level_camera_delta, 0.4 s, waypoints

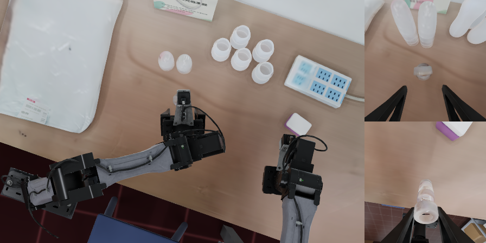R 247 1293 -41, 0 100 0, 99 0 -12, 44. L -1 1354 142, -2 76 65, 100 2 0, 69. Camera 1412, 0 100 9, 100 0 0

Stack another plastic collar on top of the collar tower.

R500500500500500500489 L497496502503498499501
